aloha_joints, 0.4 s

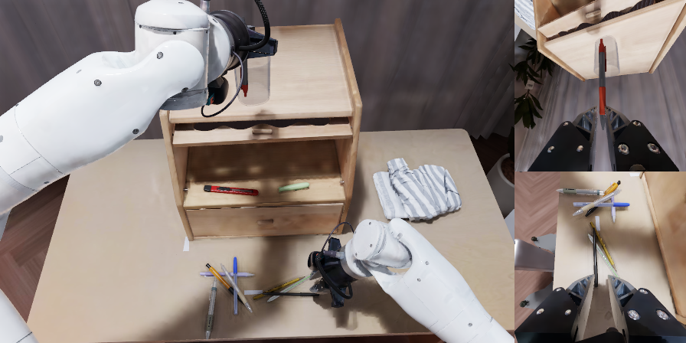R joints -70 -44 54 -107 -12 37 73, 359 -113 59, 3 44 -90, 100 -4 2, 21. L joints -35 -56 3 -91 34 -34 -56, 572 31 579, 83 -25 -50, 27 96 -3, 8. Camera 9 -3 983, 58 2 -81, 0 -100 -3
[-0.614, -0.973, 0.048, -1.595, 0.585, -0.592, -0.974, 0.09, -1.217, -0.771, 0.938, -1.862, -0.202, 0.637, 1.279, 0.24]

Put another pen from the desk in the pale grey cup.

[-0.583, -1.031, 0.047, -1.465, 0.759, -0.604, -0.827, 0.00, -1.165, -0.761, 0.883, -1.830, -0.183, 0.630, 1.283, 0.23]
